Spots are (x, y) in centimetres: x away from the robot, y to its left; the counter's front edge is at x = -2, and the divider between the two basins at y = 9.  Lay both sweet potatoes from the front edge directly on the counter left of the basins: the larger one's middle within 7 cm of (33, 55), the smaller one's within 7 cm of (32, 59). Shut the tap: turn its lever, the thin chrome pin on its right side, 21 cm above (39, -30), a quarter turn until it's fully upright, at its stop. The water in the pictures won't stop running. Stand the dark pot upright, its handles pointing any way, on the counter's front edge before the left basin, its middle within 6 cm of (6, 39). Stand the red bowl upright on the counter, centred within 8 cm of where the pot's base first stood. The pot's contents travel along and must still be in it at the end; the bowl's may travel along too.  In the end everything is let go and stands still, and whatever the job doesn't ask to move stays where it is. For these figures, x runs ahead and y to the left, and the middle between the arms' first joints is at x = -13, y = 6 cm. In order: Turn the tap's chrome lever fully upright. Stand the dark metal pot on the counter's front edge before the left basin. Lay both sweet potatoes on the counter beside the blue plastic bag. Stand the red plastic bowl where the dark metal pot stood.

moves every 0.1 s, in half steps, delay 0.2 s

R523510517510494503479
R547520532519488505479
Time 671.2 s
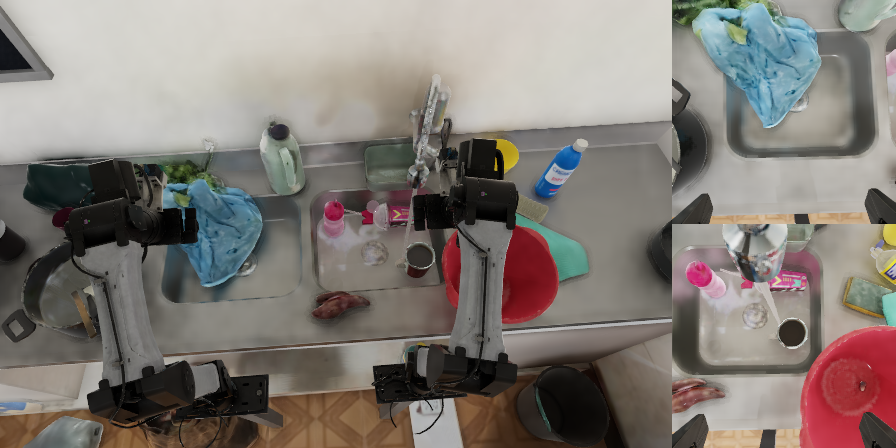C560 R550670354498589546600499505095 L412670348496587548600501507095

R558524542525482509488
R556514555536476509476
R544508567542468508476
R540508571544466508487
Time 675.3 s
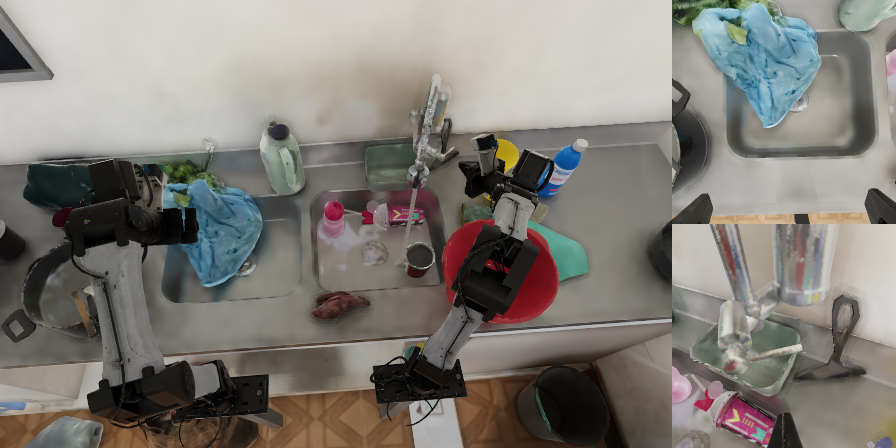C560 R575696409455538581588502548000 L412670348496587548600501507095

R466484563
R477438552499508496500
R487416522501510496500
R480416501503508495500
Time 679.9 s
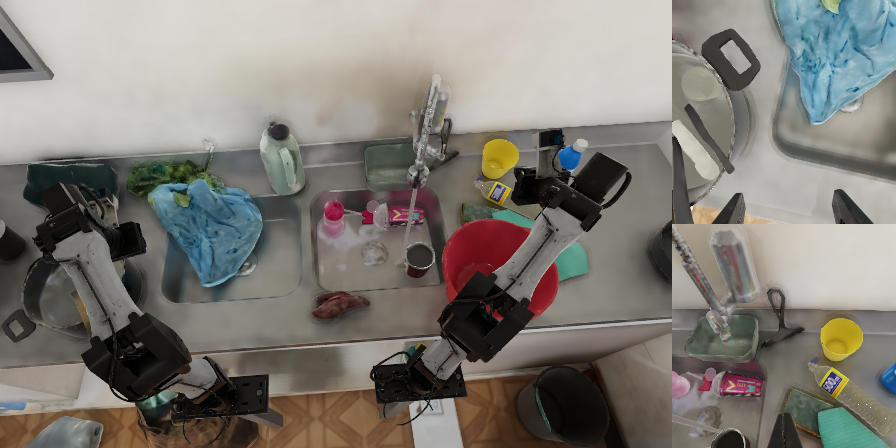C560 R595668379486549586599506512000 L380691348488592537595500532055

R532504411478536505500 L427554510498494498493
R530504409478538505500 L439546509498496498493
R529504407479538507500 L448538507500498498493
R528502411480538505500 L456526506502498500500
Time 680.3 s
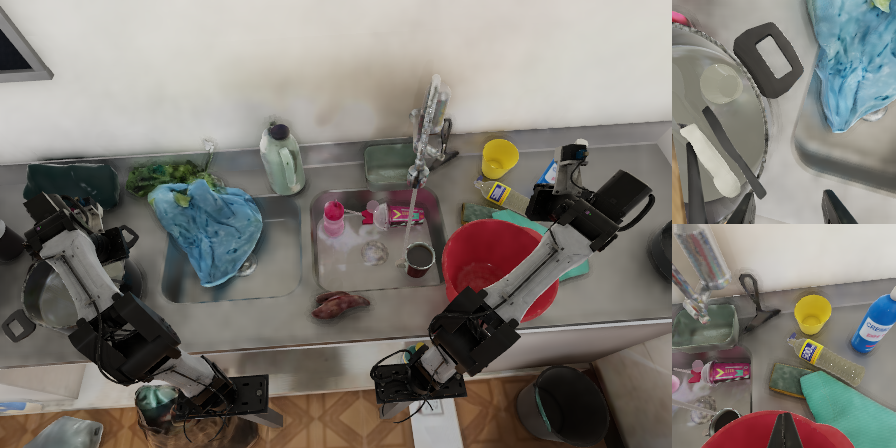C560 R601666366501555584600507494000 L368699348487593534593500537041

R528498409482538504500 L471512506
R526492410482538502500 L483504508
R524490412482536502500 L493498507
R526486412482536501500 L495498507
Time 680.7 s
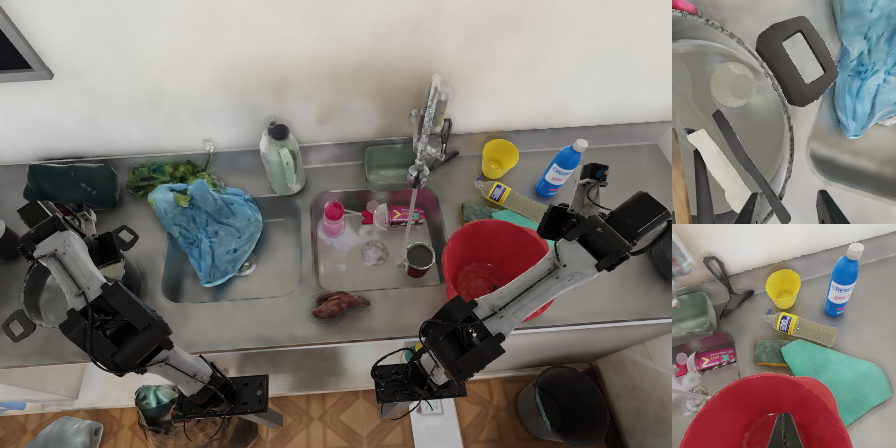C560 R606666352514562577597509476000 L362704348486594532592500540036

R526488410482538501500 L497498505
R524490412482536501500 L497498505
R520490414482534501500 L497498505
R518490425484530500500 L496498503
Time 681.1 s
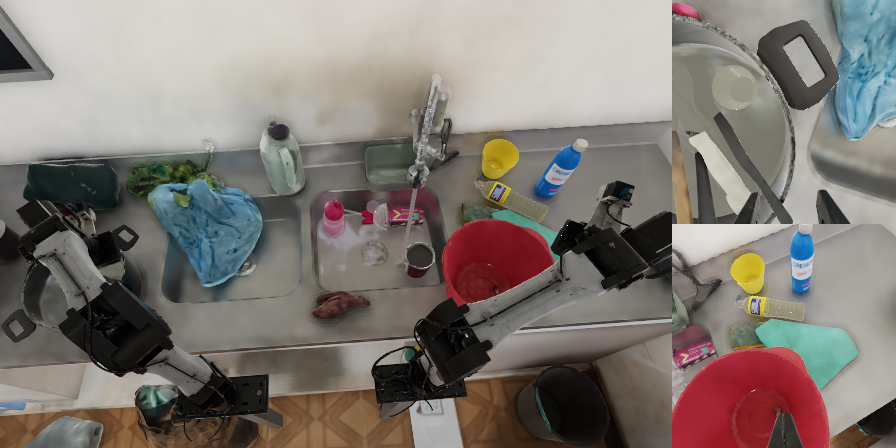C560 R612664337528568568589507456000 L362704349486594533592500539036

R515492433486526500500 L496498503
R511494446488522500500
R508492454490520499500
R505492467492514499500
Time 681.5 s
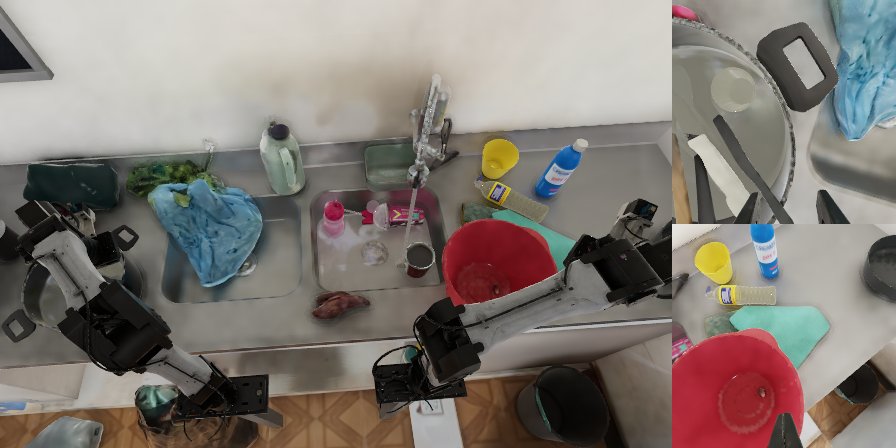C560 R615664327536572559582505444000 L361704349487593534592499539036

R506490469492512497500
R506490473494512497500
R506492473494512497500
R507492475494512497500
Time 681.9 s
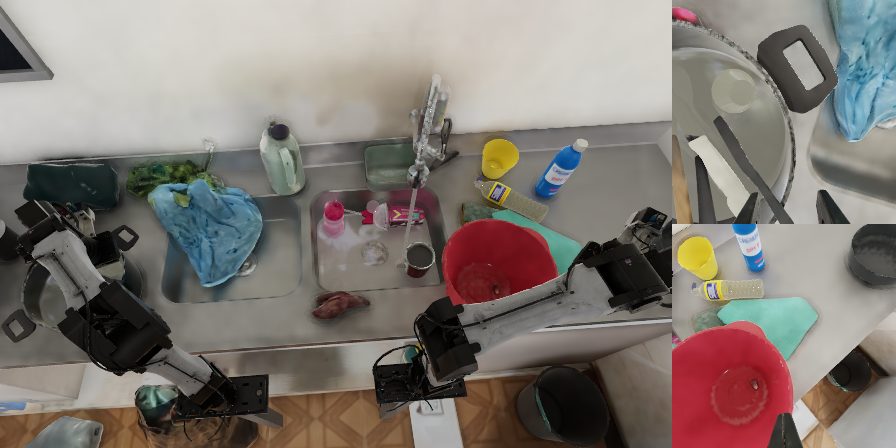C560 R616663323539574555579504439000 L361704349487593534592499538036

R507492475494512497500
R507490477494510497500
R505490481495508497500
R504492487495506497500
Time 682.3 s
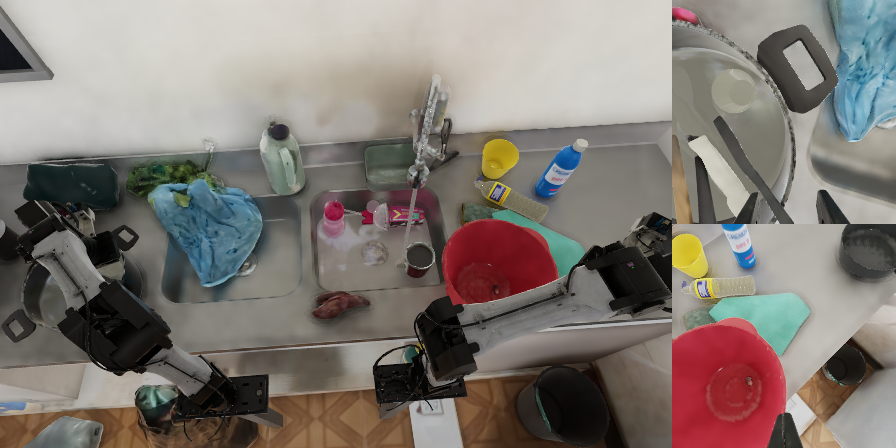C560 R617663320540575553577503437000 L361704349487593534592499538036

R503494492496504499500
R503494492496504499500
R503494494
R505498493
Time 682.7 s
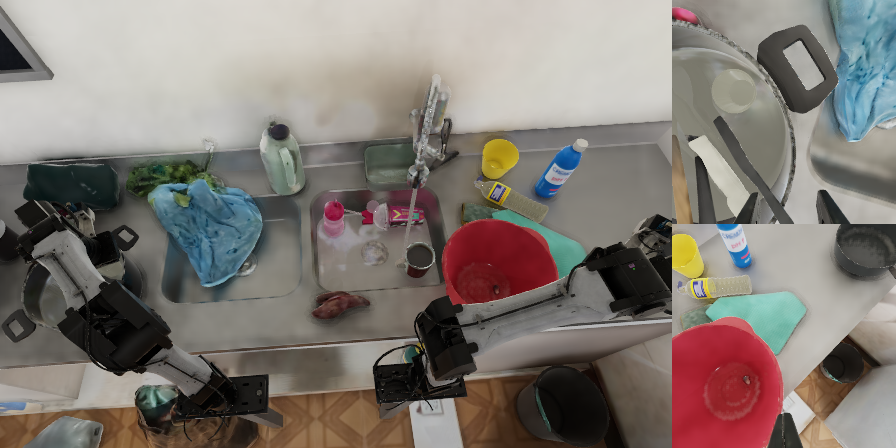C560 R617663319541575552576503435000 L361704349487593534592499538036

R503500494
R503500495
hold
hold
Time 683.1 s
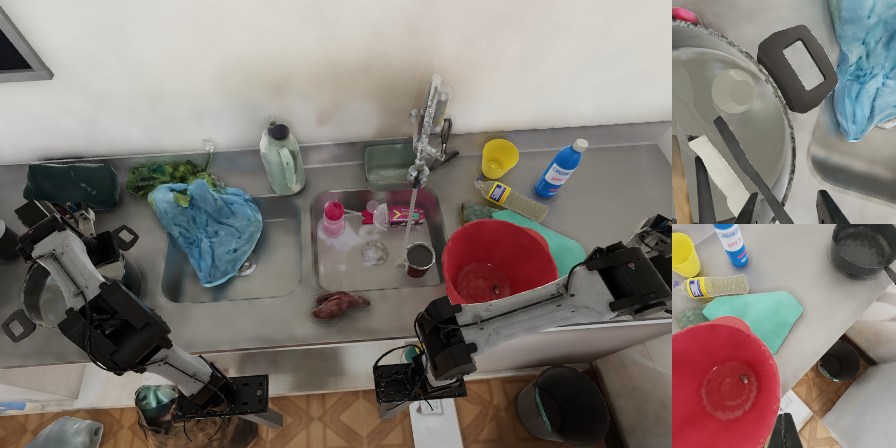C560 R617662318542575550576501435000 L361704349487593534592499538036

hold
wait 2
L499528506
L496558515
L497584519
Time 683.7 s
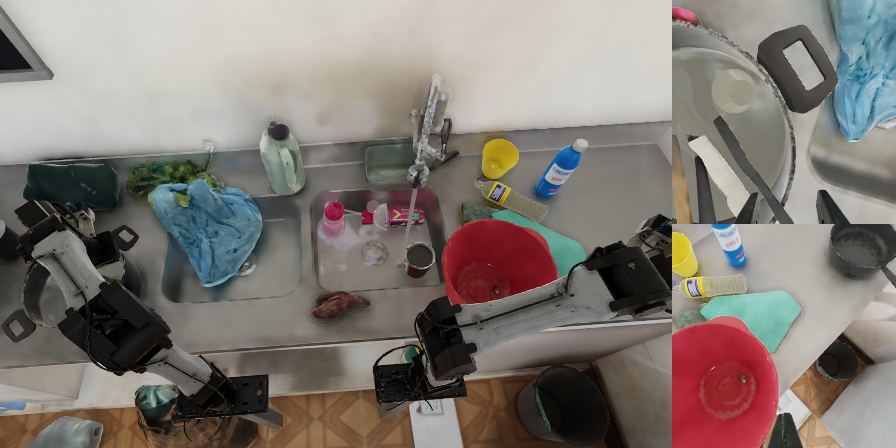C560 R617662318543575550575500434000 L361704349487593534592499538036

L499596520
L495586523
L495564525
L495550525
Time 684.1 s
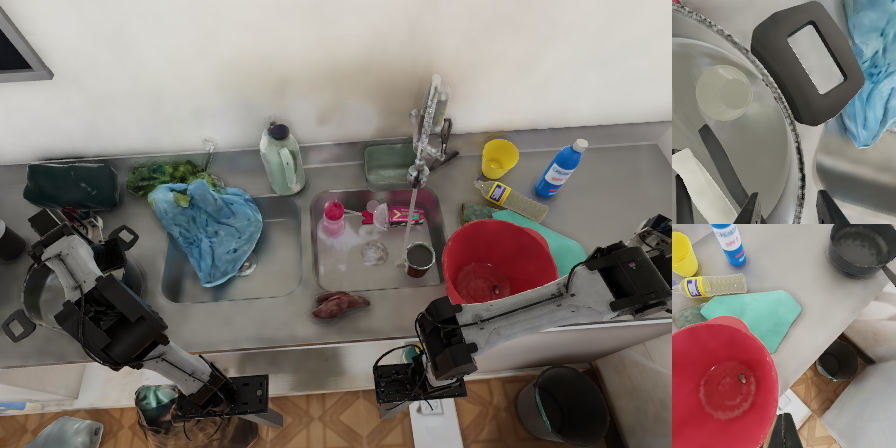C560 R617662318543576550575500434000 L360718351488594533592498539036

L499534518
L502528514
L507522507
L508520503
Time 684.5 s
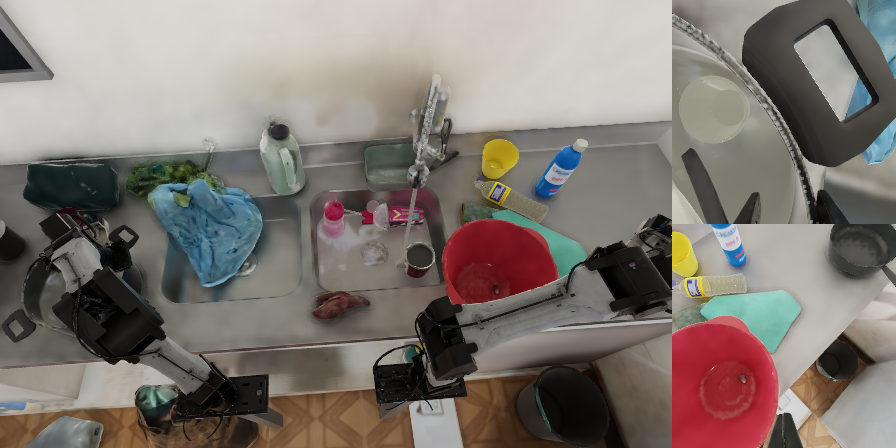C560 R617662318543576550575500434000 L358723353487593534592499538036

L512518500496500499464
L514518498495500497464
L507518495494498499486
L512516498
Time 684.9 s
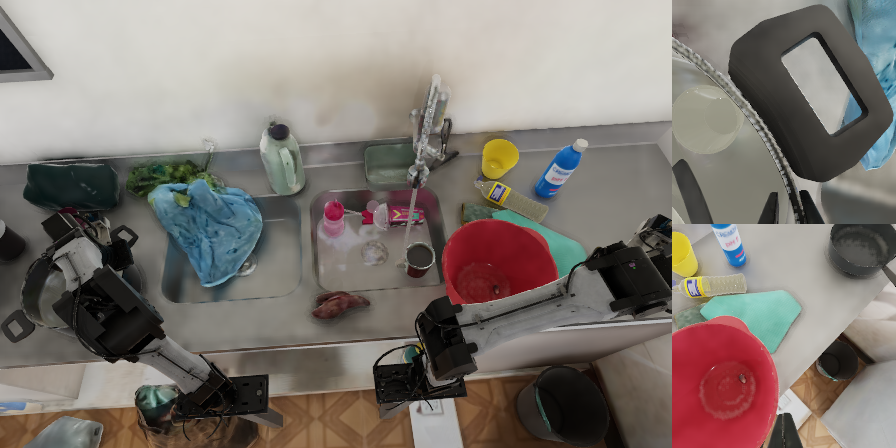C560 R617662318543576550575500434000 L358723355485593534592501539005

L514516500
L512516498
L512516496
L510516497
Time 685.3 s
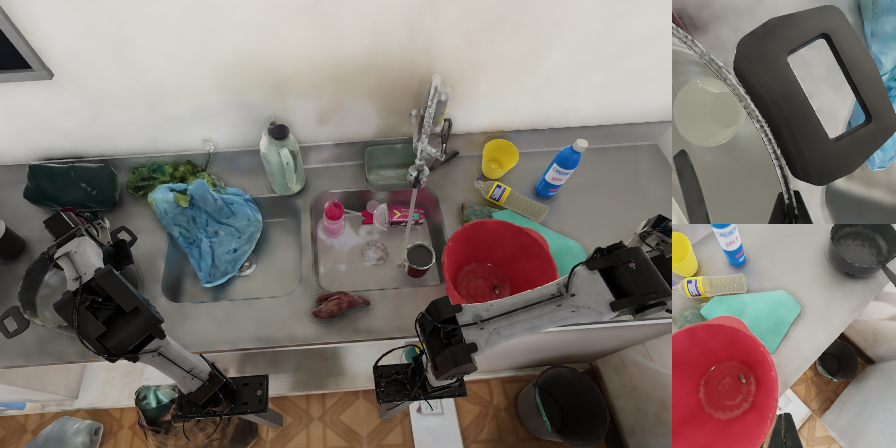C560 R617662318543576550575500434000 L358723355485593534592501539004

L507472493
L505428491
L505418491
L507410495
L505424491
L495432497503500510496
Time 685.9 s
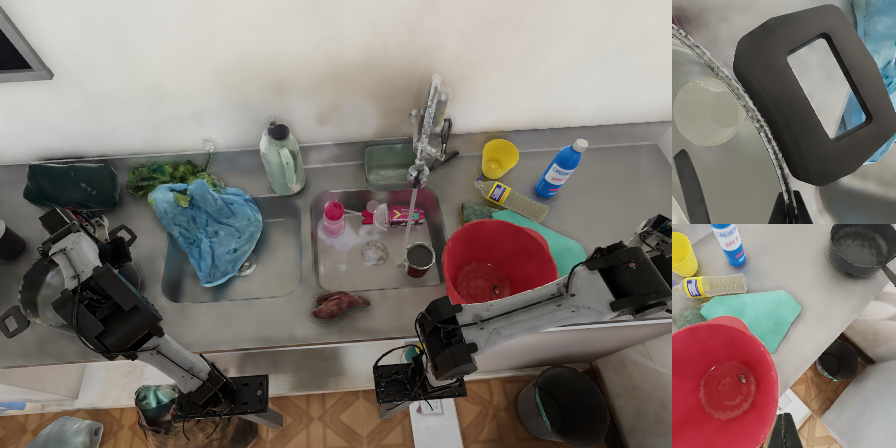C560 R617662318543576550575501434000 L360720354491594532592496539004

L488436500506500513496
L488436500506500513496
L488436500506500513496
L488436500506500513496
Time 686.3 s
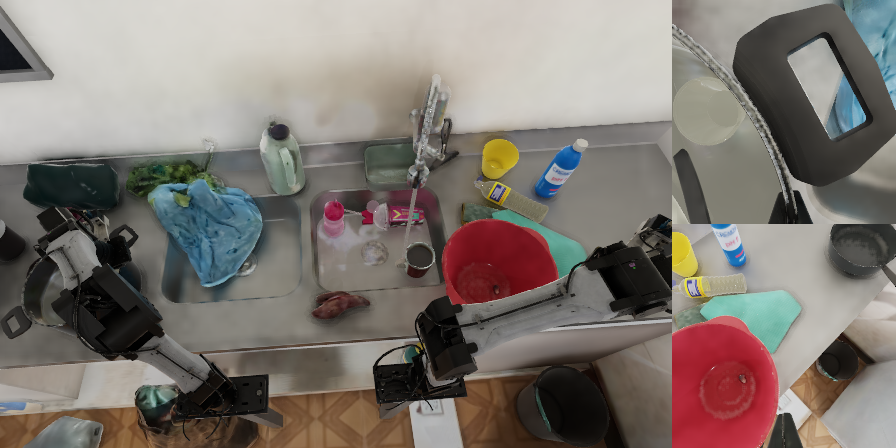C560 R617662318543576550575501434000 L361720354493595531592495538004

L486440500506498513496
L482446504508498515496
L480452505508498517496
L479458507508498517496
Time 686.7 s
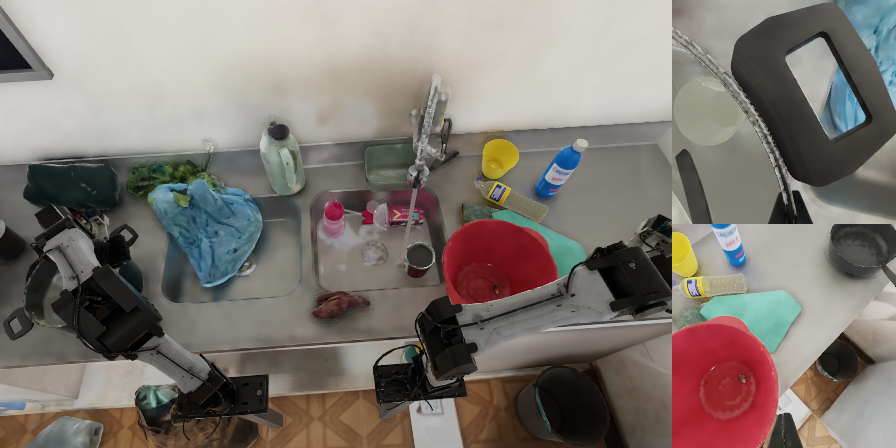C560 R617662318543576550575501434000 L362718353495595530592493538004

L477466507506498515496
L475474512506498515496
L475482512506500513495
L473482512506500515495
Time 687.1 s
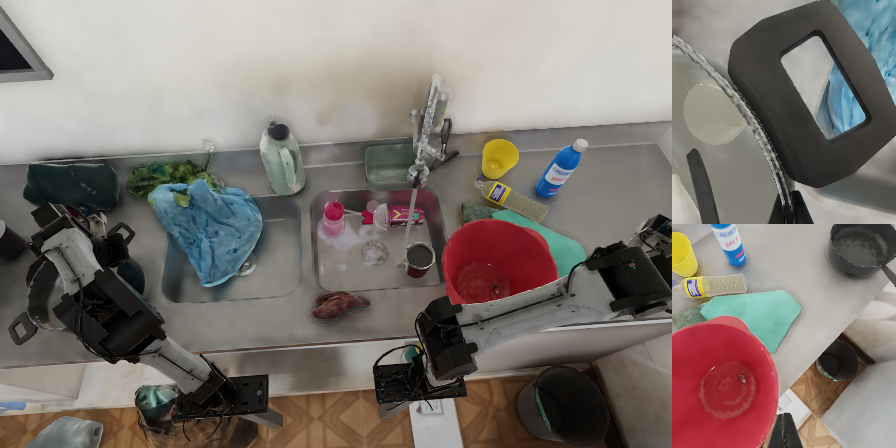C560 R617662318543576550575501434000 L363714352494595531592493538005

L475482512506500515495
L475484512506500513495
L475484512506500513495
L479484511506500513495
L483486508503500510495
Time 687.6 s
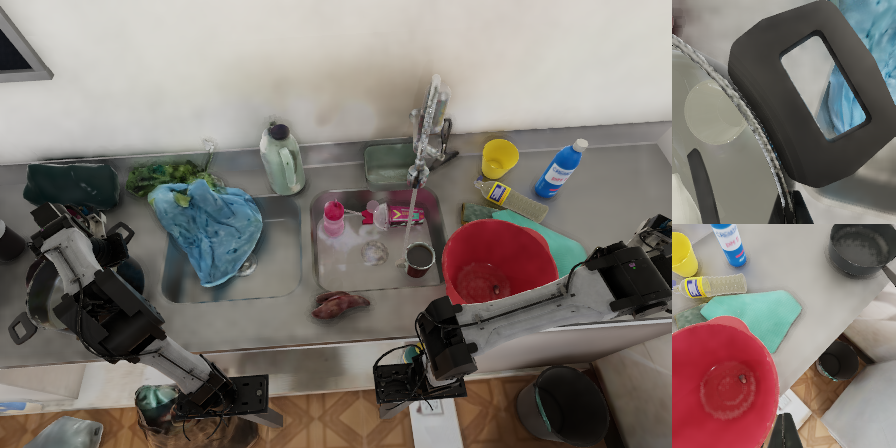C560 R617662318543576550575501434000 L362714353493595532592494538005

L486488504503500508495
L492492503
hold
hold
